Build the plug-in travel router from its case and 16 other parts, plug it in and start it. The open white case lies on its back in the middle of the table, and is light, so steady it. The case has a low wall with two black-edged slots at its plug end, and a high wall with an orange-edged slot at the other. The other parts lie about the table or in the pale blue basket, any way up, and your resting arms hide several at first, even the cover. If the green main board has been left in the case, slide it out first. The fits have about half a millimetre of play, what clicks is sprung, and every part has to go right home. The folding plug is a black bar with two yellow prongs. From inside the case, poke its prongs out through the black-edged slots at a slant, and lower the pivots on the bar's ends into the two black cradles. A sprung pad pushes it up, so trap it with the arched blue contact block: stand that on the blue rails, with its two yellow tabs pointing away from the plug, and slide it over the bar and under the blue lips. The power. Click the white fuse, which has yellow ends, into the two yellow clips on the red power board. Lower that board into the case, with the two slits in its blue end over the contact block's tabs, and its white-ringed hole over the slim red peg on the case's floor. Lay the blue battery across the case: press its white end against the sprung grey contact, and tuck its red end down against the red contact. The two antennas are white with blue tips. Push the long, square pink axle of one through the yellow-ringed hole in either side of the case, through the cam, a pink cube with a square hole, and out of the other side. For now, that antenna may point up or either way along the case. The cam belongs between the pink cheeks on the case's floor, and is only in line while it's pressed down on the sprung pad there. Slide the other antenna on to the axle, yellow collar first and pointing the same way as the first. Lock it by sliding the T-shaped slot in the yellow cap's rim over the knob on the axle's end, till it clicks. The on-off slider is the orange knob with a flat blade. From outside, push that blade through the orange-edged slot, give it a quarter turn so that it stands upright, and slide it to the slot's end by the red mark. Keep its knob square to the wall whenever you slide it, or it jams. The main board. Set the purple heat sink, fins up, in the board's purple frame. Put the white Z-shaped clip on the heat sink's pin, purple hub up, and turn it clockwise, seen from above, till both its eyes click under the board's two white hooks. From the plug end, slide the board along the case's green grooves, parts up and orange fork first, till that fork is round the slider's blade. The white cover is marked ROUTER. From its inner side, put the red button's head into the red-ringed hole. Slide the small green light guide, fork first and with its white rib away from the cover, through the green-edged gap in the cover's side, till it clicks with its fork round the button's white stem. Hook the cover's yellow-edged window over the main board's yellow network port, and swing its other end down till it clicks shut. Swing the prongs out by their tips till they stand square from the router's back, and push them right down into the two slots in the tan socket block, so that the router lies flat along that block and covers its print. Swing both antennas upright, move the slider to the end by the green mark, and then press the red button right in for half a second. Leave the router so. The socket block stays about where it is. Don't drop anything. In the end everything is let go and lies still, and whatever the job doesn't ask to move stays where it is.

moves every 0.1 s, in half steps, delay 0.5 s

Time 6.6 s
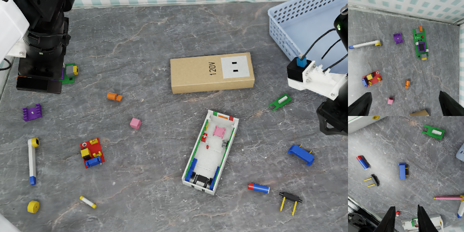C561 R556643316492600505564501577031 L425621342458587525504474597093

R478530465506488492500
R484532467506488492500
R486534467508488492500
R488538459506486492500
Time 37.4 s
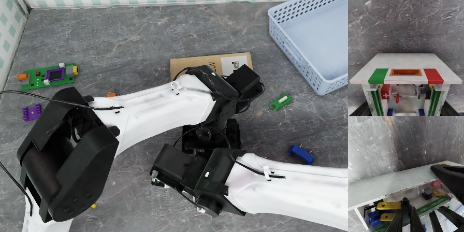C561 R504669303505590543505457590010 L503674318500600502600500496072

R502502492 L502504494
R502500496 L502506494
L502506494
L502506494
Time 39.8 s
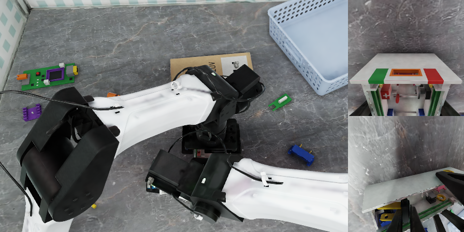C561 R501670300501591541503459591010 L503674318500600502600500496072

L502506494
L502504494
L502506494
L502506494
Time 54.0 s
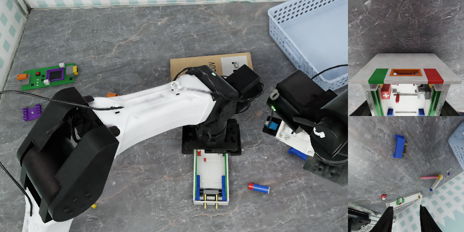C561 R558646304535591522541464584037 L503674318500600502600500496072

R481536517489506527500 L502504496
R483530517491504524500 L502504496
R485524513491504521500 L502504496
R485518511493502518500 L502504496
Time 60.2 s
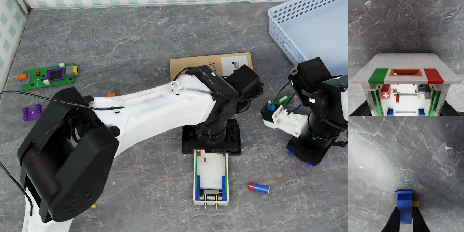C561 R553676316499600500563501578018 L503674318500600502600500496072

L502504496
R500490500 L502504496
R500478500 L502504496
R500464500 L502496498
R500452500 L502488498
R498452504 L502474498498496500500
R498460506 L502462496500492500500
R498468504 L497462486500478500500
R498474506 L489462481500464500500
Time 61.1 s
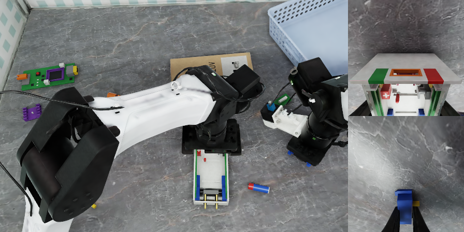C561 R553676315499600499563501578017 L503674318500600502600500496073

R498474508 L481462475500452500500
R497474510506500502500 L472464469500444502500
R497478510506500502500 L468466468502438502500
R498486506 L470466470504436502500
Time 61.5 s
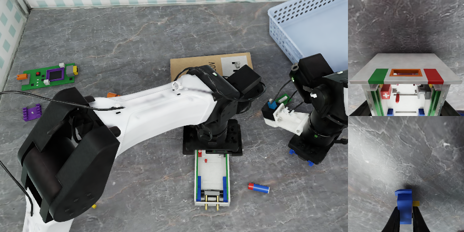C561 R553673315500600498563502578017 L504673317500600500600500497073

R500494502 L473466477506442502500
L477466485506448502500
L480466497508462502500
L480466505508472504500
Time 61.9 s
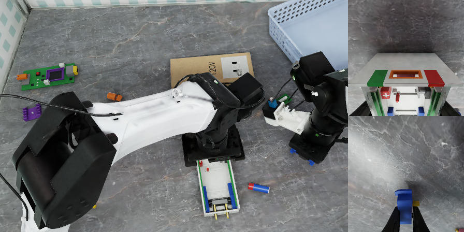C561 R553671315500600499563501578017 L503673312501600498599499515073

L483472511508482504500
L483478513510486503500
L483484513510490503500
L483490513510490503500
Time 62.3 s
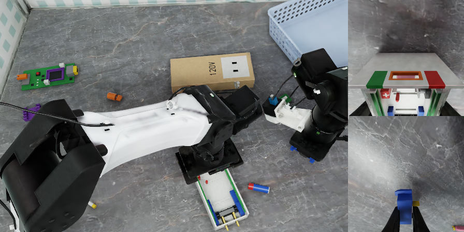C561 R553669315499600499563501578017 L501673306502600496593500537073

L483496515508490504500
L483498515508490506500
L483502515508490506500
L483508513508490506500
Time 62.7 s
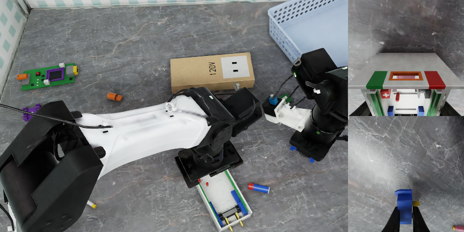C561 R553669315499600500563501578017 L501673305502600496591500542073

L481508513508490506500
L481508513506490508500
L483508513506492508500
L481508513506490508500
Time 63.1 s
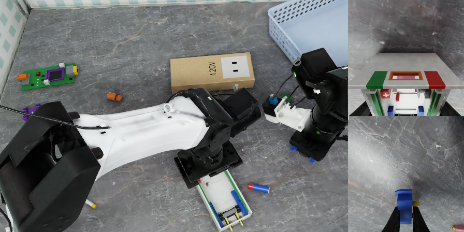C561 R553669315499600500563501578017 L501673305503600496590499543073

L481508513506490508500
L483508513506490508500
L483508513506490508500
L483508513506492508500
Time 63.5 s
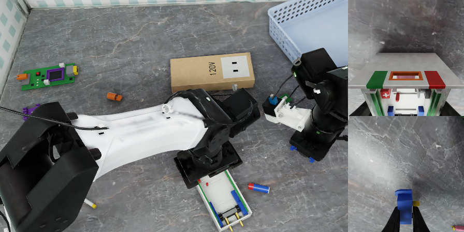C561 R553669316499600500563501578017 L501673305503600497590498543073

L481508513506490508500
L483508513506490508500
L481508513506490508500
L481508513506490508500
L481508513506490508500
L481508513506490508500
L481508513506490508500
L483508513506490508500
L483508513506490508500
L483508513506492508500
L481508513506490508500
L483508513506490508500
L483508513506490508500
L483508513506492508500
L481508513506490508500
L481508513506490508516
L483508513506490508516
L483502515506492508511
L491482521510494503500
L493466524512496501500
L493454522510498501500
L495430518508500500500
L497406518
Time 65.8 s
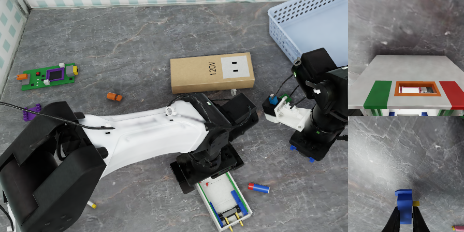C561 R553669316499600500563501578017 L500677304502600495590500545087

L491404523498500498500
L485414527488502499500
L474442531472504498500
L468468530458510494500
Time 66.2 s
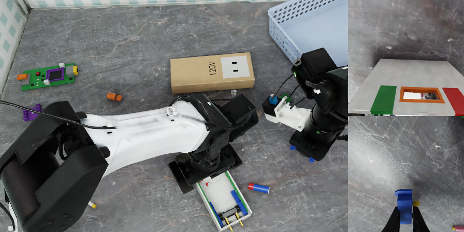C561 R553669316499600500563501578017 L499676305500600497589502546087

R490496497500494500500 L463492528447512491500
R480490495500488500500 L463502524443514487500
R457478490500474500500 L467492522445512479500
R441466485498462498500 L471482522446510471500
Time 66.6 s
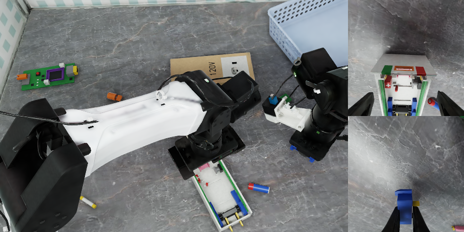C561 R553669316499600500563501578017 L500665310502600497588499548087

R430462474496452498500 L477480513452508469500
R430462468496448496500 L480484505456506468500
R436468457494448494500 L495496482467506476500
R437472453492448492500 L508502468477508481500
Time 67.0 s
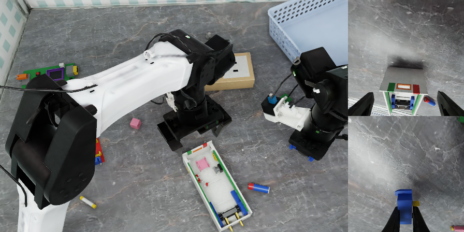C561 R551669316499600501561500579017 L495665320507597477588505548087

R439476451492448492500 L512500467485506487500
R441482451492448492500 L510500469487506491500
R443488445494446492500 L509496481494504492500
R443492445494446492500 L507494490496504492500
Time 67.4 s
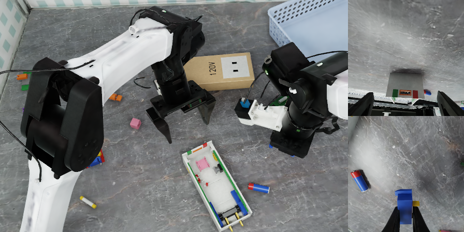C561 R539662315498600503540498592017 L490665327519589459588503548087

R445498441494446492500 L505492490496504494500
R445502443496448494500 L506492492496504494500
R449506441496448494500 L506492492496504494500
R455508444496452494500 L506490492496504494500
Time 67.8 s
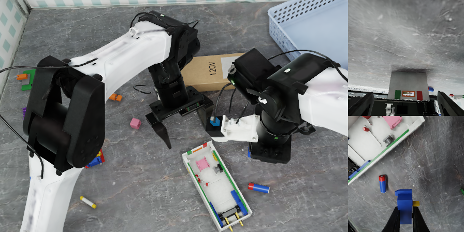C561 R527658310498600502514498599017 L491667324522586453588503547087

R468506456496464494500 L506492492496502494500
R476510463498470494500 L504492492
R482512467498474494500 L502494494
R484514469498478496500 L500496496
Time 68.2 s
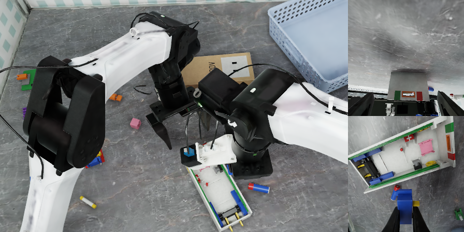C561 R516657302499600501486499599017 L491667324522585453589503546087

R487514473498480496500 L498496498
R493518480498486498500
R497522486498490496500
R501526488498494496500
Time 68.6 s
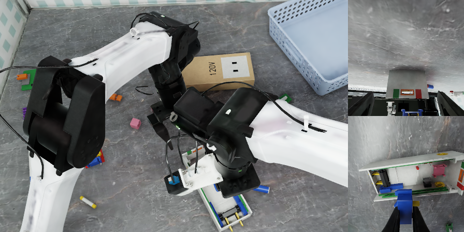C561 R510658296500600501467499594017 L492666323524584452589501545087

R503530484498494496500
R505528484498496496500
R505524484498496496500
R505520488498498496500
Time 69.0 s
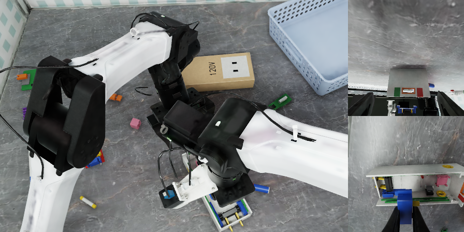C561 R507659294500600501459499591017 L492666322524584451589501545087

R507518486496498494500
R509518485496498494500
R509514485496498494500
R509512485496498494500
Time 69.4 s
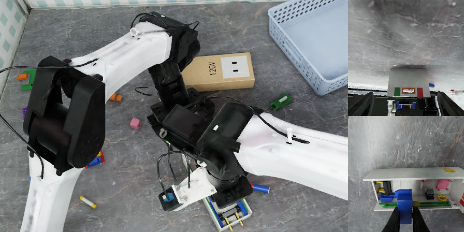C561 R507661293500600501457499590017 L492666322524584451589501545087

R509512485496498494500
R509512485496498494500
R509512485496498496500
R507508488
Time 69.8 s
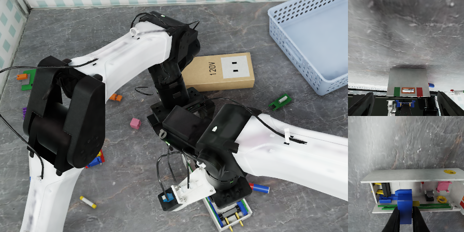C561 R506662294500600501457499590017 L492666322524584451589501545087

R504504494
hold
hold
hold
hold
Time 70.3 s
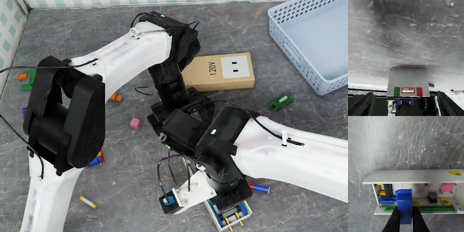C561 R507664292501600500457500590017 L492666322524584451589501545087

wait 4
L502508496
L503516490498500502500
L505524486
L507530482
L507530482496498504500
L507526486
L505526488
L503524488
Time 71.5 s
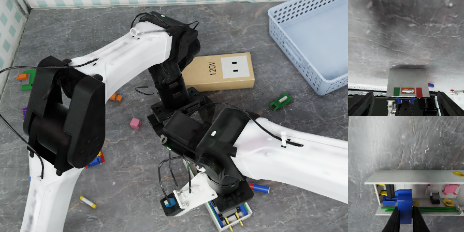C561 R507664292502600500456501590017 L492666322524584451589501545087

L503524488
L505522490
L503518490
L504514492
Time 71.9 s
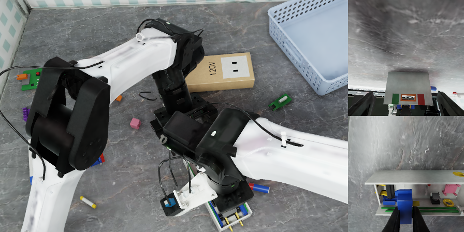C561 R507664292502600499456501590017 L493669320523584450590502544087

L504510494
L502508494
L502508492
L502508492
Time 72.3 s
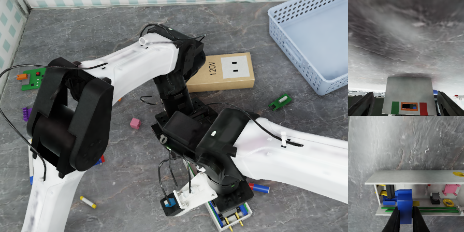C561 R507664292502600499456501590017 L493671319522584450590503544087

L502506492
L502502496
hold
hold
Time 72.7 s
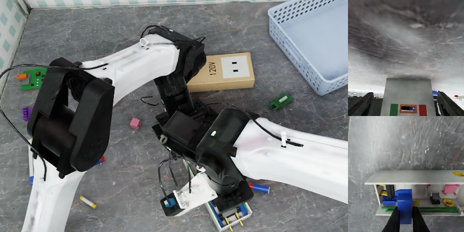C561 R507664292502600499456501590017 L493672319522584450589503545087

hold
L500498500498500500491
L500498500498500500491
L500498500498500500482
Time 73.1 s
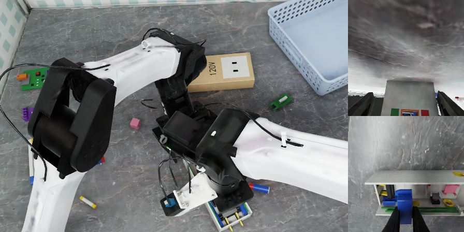C561 R507664292502600499456501590017 L493673318522583450589504545087

L498498500500500500482
L498498500500500500482
L498500500500500500482
L498500500500500500491
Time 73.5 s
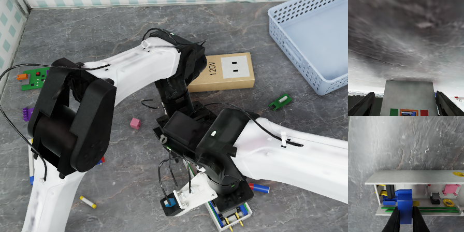C561 R507664292502600499456501590017 L494673318523583449589503546082

L498500500500500500491
L498500500500500500491
hold
hold
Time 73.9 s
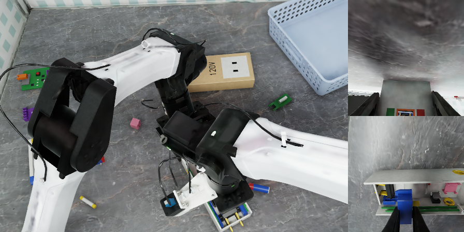C561 R507664292502600499456501590017 L494673318523583449589503546072

L500504498
L500506500
L500510500
L500508500
L500508500
L500508500
L498508500
L500508500
L500508500
L500508498
L498508500
L498508500
L498508500
L498508500
L498508500
L498508500
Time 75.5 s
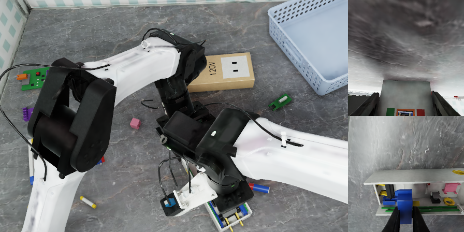C561 R507664292502600499456501590017 L494673318523583449589503546072

R502500502 L498508500
R504502502500498502500 L498508500
R504504502500496502500 L498508500
R504506500500494504500 L498508500
R504506500 L498508500
R504506500 L498508500
R502504500 L498508500
R504504498 L498508500
R504504498 L498508500
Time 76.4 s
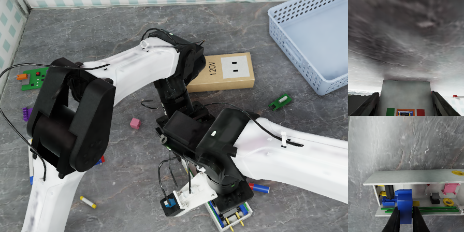C561 R507664292501600500455501589017 L494673318524583449589503546072

R504504498 L498508500
L498508500
L498508500
L498508500
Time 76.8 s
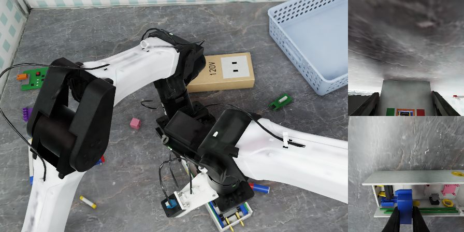C561 R507664292500600500454500589017 L494673318524583449589503546072

L498508500
L498508500
L498508500
L498508500
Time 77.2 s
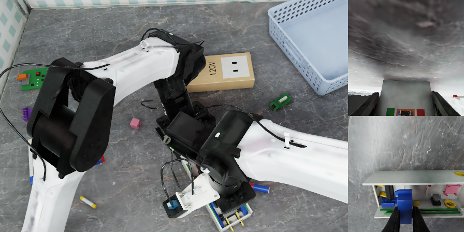C561 R508665292500600500454500589017 L494673318524583449589503546072

L498508500
L498508500
L498508502
L498508500
L498508500
L498508500
L498508500
R500502498 L498508500
R498504498 L498508500
R498508498 L498508500
R496512498502500500500 L498508500
R496516498 L498508502
R496518500 L498508502
R496520502 L498508500
R496522502 L498508500
R496522500 L498508500
R496524500 L498508500
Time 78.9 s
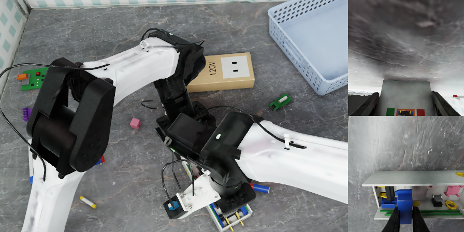C561 R508666291500600500454500589017 L494673318524583449589503546072

R498528500 L500508500
R498528500 L500508500
R500524498 L500508500
R500522498 L500508500
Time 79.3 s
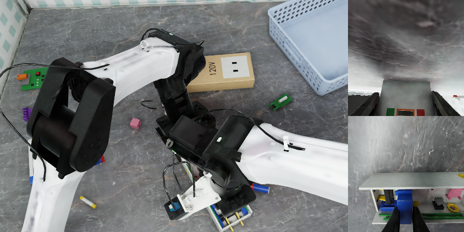C561 R508667291499600500454499589017 L494673318524583449589503546072

R502522496 L500508500
R502520496 L500508500
R502518496 L498506500
R502518496 L500508500
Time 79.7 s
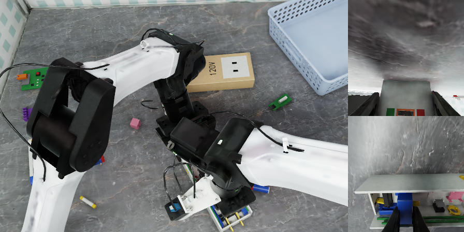C561 R508669292498600501454498589017 L494673318524583449589503546072

R502516496 L500508500
R502516496 L500508500
R500512496 L500508500
R500506498 L500508500
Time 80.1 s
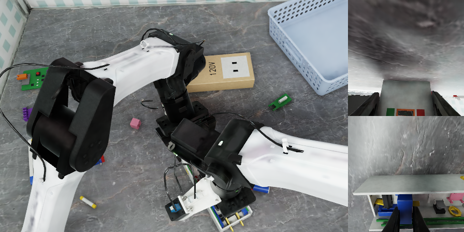C561 R508669292498600501454498589017 L494673318524583449589503546072

L498508500
L500508500
L500508500
L500508500
L500508500
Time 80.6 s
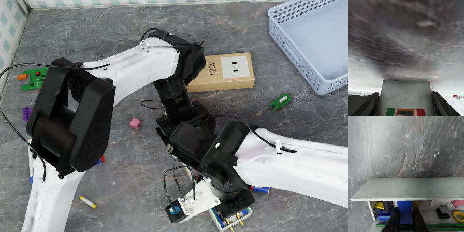C561 R508671291500600500454500589017 L494673318524583449589503546072

L500508500
L500508500
L500508500
L500508500
L500506500
L500508500
L500508500
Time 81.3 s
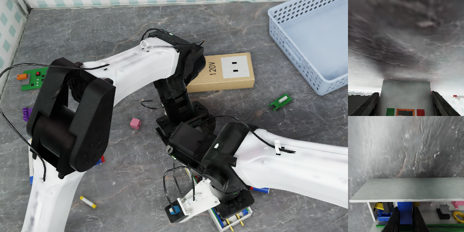C561 R508672291500600500454500589017 L494673318524583449589503546072

L500508500
L500508500
L500506500
L498508500
L500508500
L500508500
R502500496 L500508500
R504500494 L500508500
R504502492498498502500 L500506500
R502500494 L500506500
R502500494 L500508500
R502500492 L500508500
R503500490 L498508500
R505500486 L500508500
R507500484 L500506500
R509500479 L500506500
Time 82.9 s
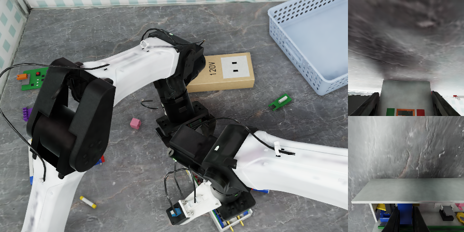C561 R509672290500600500454500589017 L494673318524583449589503546072

R511500475 L500506500
R514500471 L500508500
R514500469 L500508502
R516500471494502498500 L496508504
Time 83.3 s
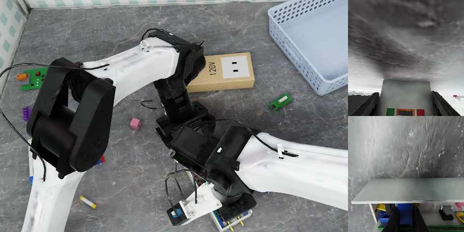C561 R509672290499600501453499588017 L494673318524583449589503546072

R516500471492502496500 L494508508
R516502469490500497500 L495508510502500502490
R516502471490500495500 L495510510
R516502471490498495500 L497510512
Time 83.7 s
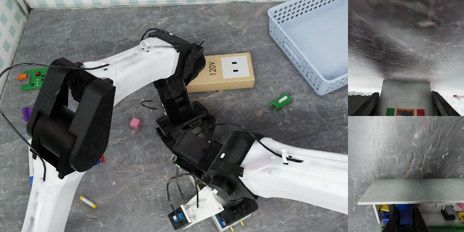C561 R509672289498600502453497588017 L494673318524583449589503546072

R518502469488498495500 L495510512504500502490
R518502471488498495500 L495510512
R518502471488498495500 L495510512
R516502471488498495500 L495510512
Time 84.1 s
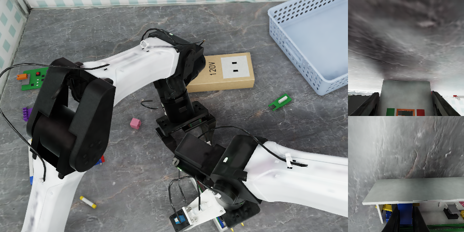C561 R510672288498600503454496589017 L494673318524583449589503546072

R516502471488498495500 L495510512
R516502471488498495500 L495510512
R516502471488498495500 L497510512
R515502475490498495500 L497510512
R513502479490500497500 L497510512
R509502485494500496500 L497510512
R506502492 L497508512
R506502492 L497508510
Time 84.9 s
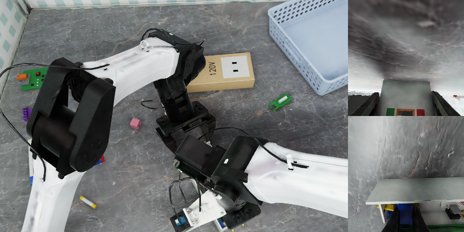C561 R510672287499600502454497589017 L494673318524583449589503546072

R506502492 L497508510
R506502492 L497508512
R506502492 L495508510
R506502492 L497508510
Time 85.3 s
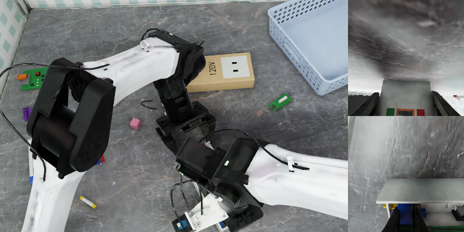C561 R511672285500600500453500588017 L494673318524583449589503546072

R506502492 L497508510
R506502494 L497508510
R506502494 L495508510
R506502494 L495508510
R506502494 L498508508
R506502494 L500508504502502502490
R504500496 L500506502
R504500496 L502506498
R502500498498500500500 L502506498500502502490
L502506496
R502500498498500500515 L502506496
R502500498498500500515 L504506498
R500500500500500500510 L504506498
R496496508 L502506498
R496488508 L502506498
R496482508 L502506498
R496470508 L502506498
R496462508 L502506498
